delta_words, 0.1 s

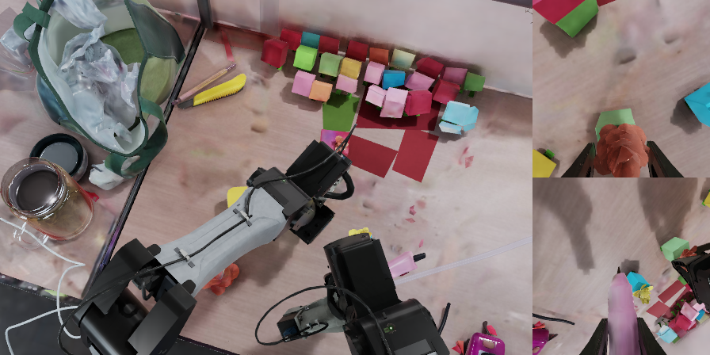R 125 797 125, 0 94 35, -38 -33 87, 26. L 69 884 272, 21 95 22, 73 0 -69, 47. Camera 953, 0 93 36, 100 0 0

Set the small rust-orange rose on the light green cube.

R right 0 close 26 L left 2 down 4 near 3 tipaway 0 close 4
